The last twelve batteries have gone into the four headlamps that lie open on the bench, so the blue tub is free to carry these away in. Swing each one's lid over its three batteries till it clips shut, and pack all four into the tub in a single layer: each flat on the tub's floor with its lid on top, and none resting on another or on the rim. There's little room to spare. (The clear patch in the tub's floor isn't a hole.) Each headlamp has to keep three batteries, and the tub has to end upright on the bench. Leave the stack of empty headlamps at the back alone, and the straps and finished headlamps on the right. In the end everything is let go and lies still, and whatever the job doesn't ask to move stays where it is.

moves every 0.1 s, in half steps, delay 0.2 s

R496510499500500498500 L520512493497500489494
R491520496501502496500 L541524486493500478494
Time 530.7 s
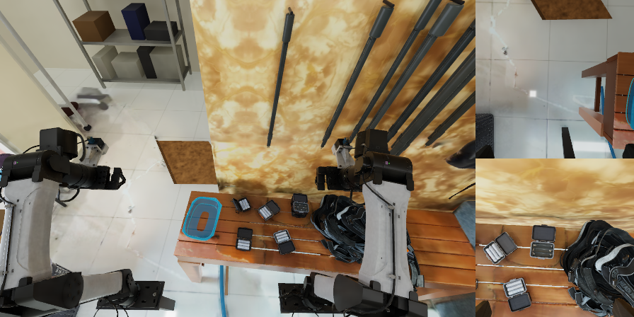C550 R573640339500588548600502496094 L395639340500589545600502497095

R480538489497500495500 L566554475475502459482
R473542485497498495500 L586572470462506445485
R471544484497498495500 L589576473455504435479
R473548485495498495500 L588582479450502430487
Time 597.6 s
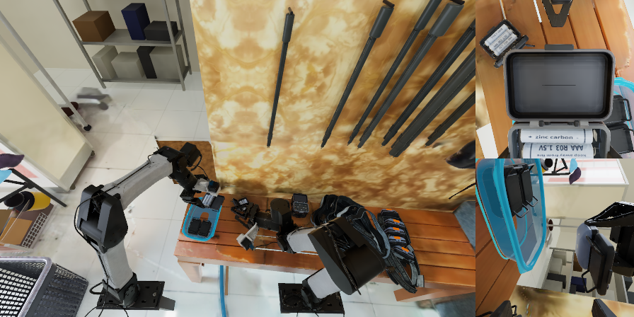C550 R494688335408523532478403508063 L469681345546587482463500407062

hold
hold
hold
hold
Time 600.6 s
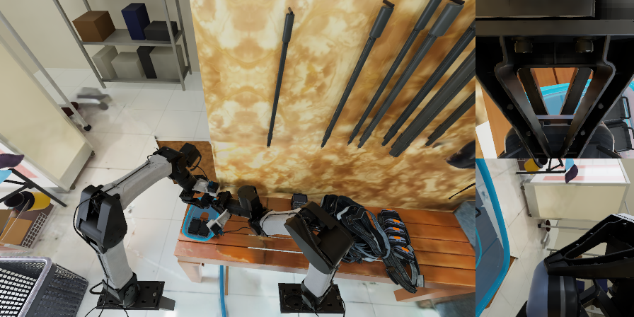C550 R468682346408524532478403508031 L468681345546587482463500407062

hold
hold
hold
hold
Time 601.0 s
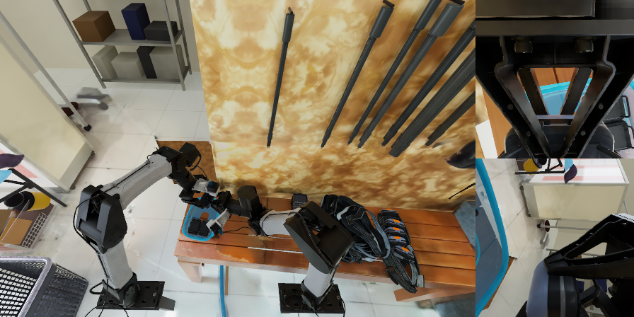C550 R468681346408523532478403508031 L468681345545587482464500407062

hold
hold
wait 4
R500502500500500498516 L502500499499500498490
R500502500500500498516
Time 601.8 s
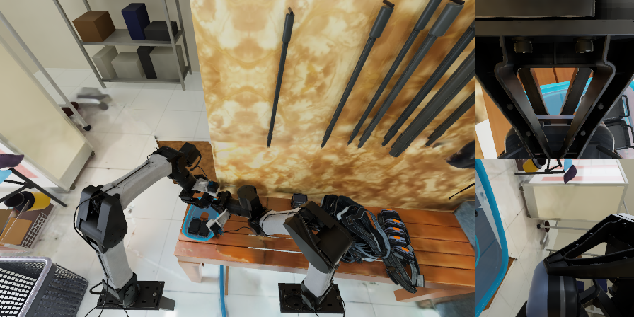C550 R468681346408523532479403508031 L468681345545588482464499407062

R502502500500500498512
R504494501 L486508507503498505490
R503492503 L483510508502498507490
R503492503 L482510508502498507490
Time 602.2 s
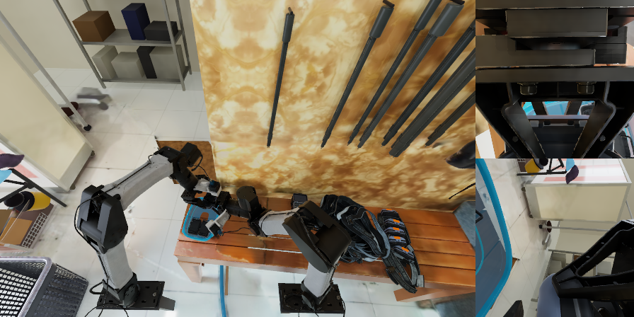C550 R467683345408524532478403510046 L470680344548585480463500407062

R521492491502498499505 L484510506502500507490
R538490479502494499505 L487510503502500507490
R569492470500498494514 L487510503502500507490
R595496466496504493511 L486508505502500507490
R590496428495504488506 L480518497506492516490
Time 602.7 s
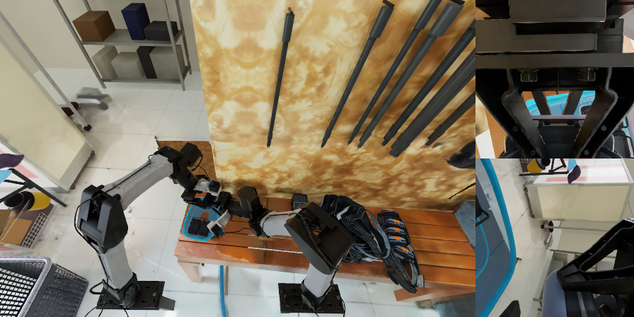C550 R469683345409525532477403511051 L470680344549585480463500407062

R574496393493502486500 L477524492511486523490
R553492365495500486500 L476534488513478532490
R536490356497500489500 L481526495520472534490
R524492364500498494500 L500532523522474528490
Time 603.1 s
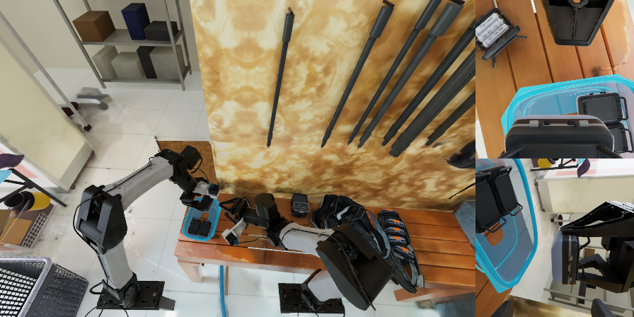C550 R484682337412531535473405516062 L467684344543588481465497406062

R521492377501496496500 L513542549519478521490
R515506415499498496500 L509544546513484514490
R512516443495500495500 L504550526503488511490
R510526478493504494500 L501530513502492507490
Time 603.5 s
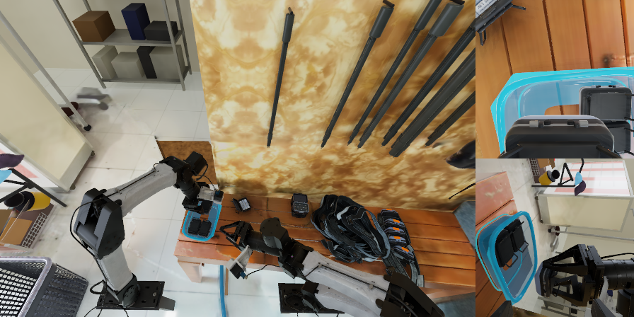C550 R487675310409531529471405510062 L466690344530595491474499403062

R508520492495504497500 L500516506501494504490
R507514498 L501510502
R503504497 L501510502
R503502497 L502510500
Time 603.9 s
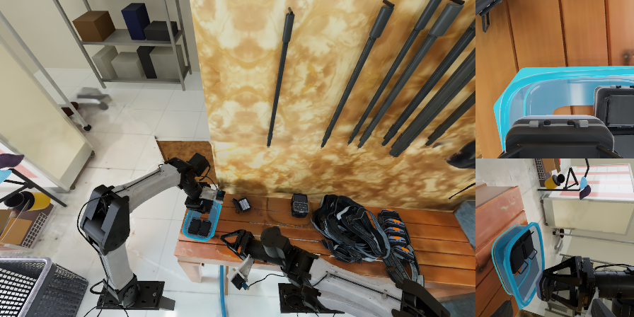C550 R488678305411534529468406512062 L466694346527596493477499403062

R501500496 L502510500
R501498496 L502508500
R499492498 L502508499
R496488499 L502504499
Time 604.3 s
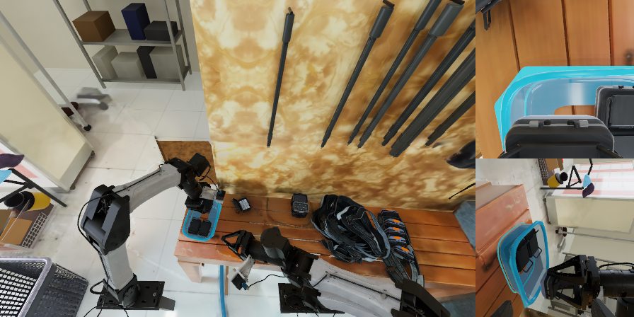C550 R488680305411536530467407513062 L466694346526596493479499402062

R496488499
R498492500
R498494500
hold
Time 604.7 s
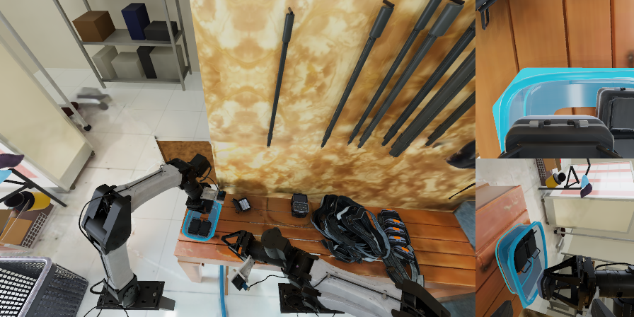C550 R488679305411534530468406513062 L466695346526596493479499402062

hold
hold
L502508500502498499490
L505516503505494497490
L502524500502494499490
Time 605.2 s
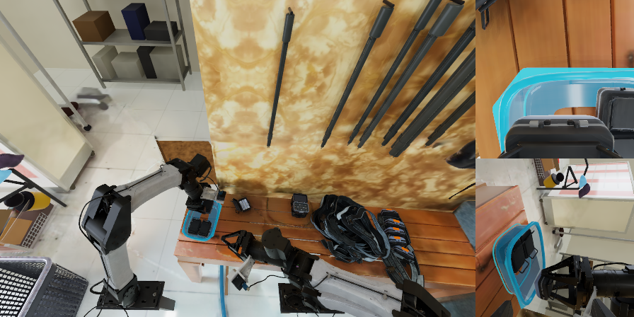C550 R488678305411533530469406512062 L466695346526596493479499402062

L500524498500494500490
L501512502
L501506502
L501502502
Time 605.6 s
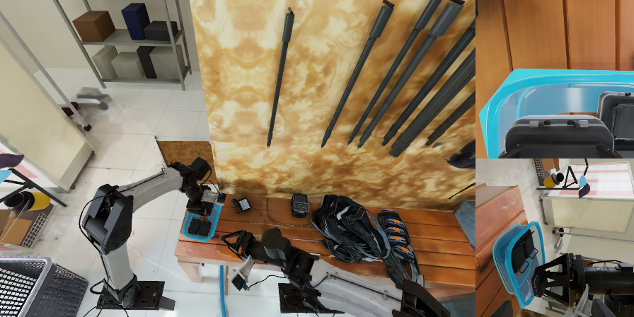C550 R488678305411533530469406512062 L466699345526596494481498402062

hold
hold
hold
hold
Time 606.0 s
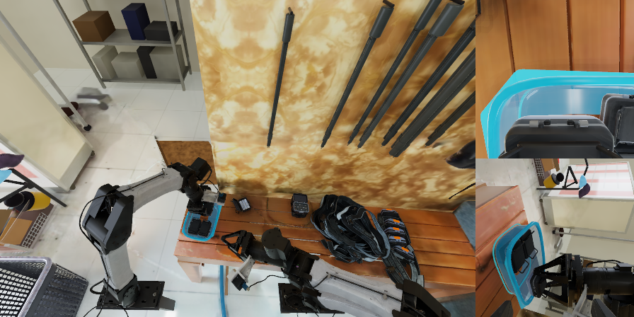C550 R488678305411533530469406512062 L466699346526596494482499402062

hold
L503508503502502499490
L504516507505500497490
L504524507
L504528507
L504528507
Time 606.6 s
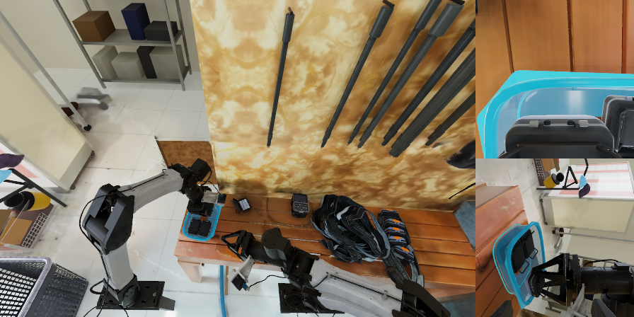C550 R488678305411533530469406512062 L466701346526596495482500402062

L504526507
L507524506
L509524506
L506524501500502500490
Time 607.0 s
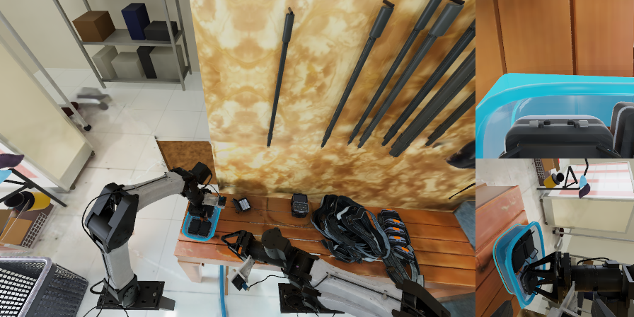C550 R488678305411533530469406512062 L466706346526596495482500402062

L502524499
L500514500
L500508500
L500504500
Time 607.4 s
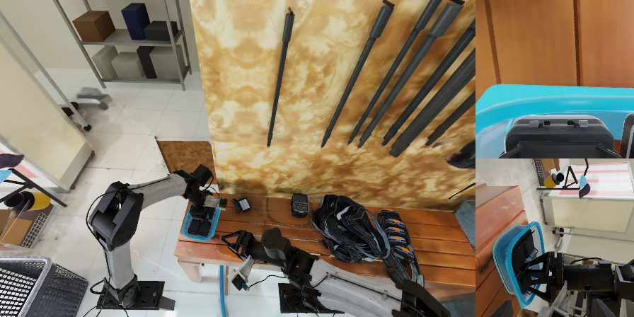C550 R488678305411534530469406512062 L467709346526596495482500402062

L500504500
L500504500
L500504500
L500504500
L500504500
L500504500
L500504500
L500504500
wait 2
L500504500498500500514
L500504500498500500506
hold
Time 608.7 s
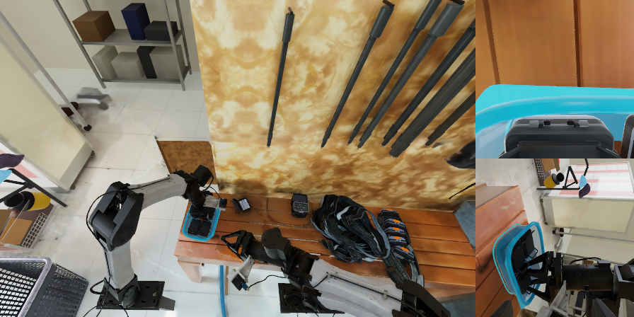C550 R488678305411534530469406512062 L467710346526596495482500402062

L496502499
L496496499
L497496497
L497496497
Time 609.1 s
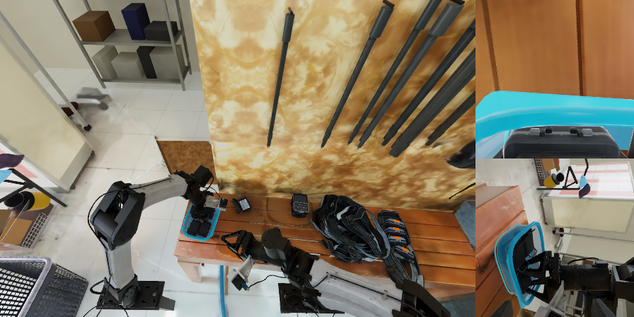C550 R488678305411534530469406512062 L468711346527596495482500402067

L498474500
L500452500502500500500
L502438500
L500430500502500499500
L502416507505496497500
L506406510507492496500
L532390529515478483507
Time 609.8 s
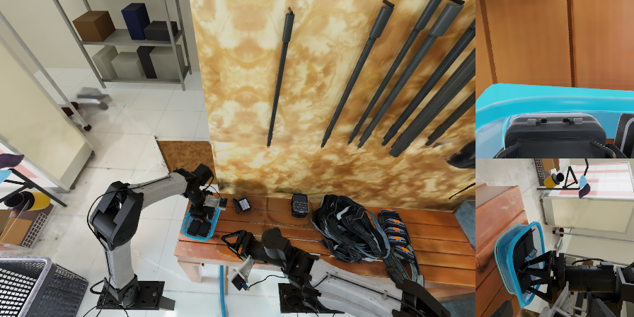C550 R488678305411534530469406512062 L467708345525596492482497402067

L552380546523462473507
L587388549525446457512
L614400545524434444508
L632418541521430433510
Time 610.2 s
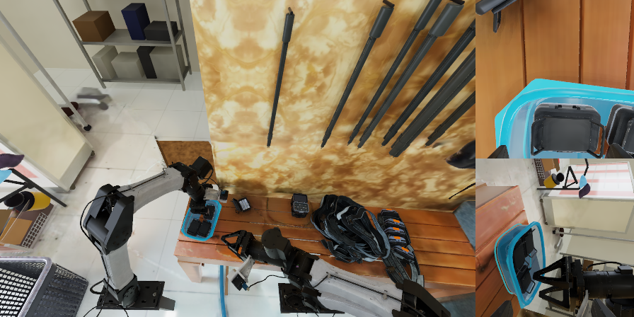C550 R488678305411534530469406512062 L470697348530595499491502400075

L639432539517430426506
L623464529508440434500
L607486519503450441500
L578494520501464455500
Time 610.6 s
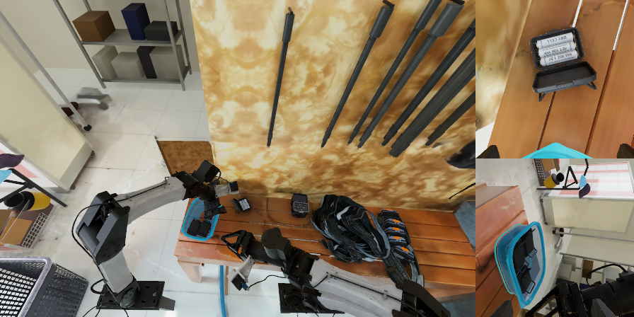C550 R488678305411534530469406512062 L486694349548586517521507402087

L555504526502476469500
L538494530505484479500
L527484525506490485500
L520474519507492487500
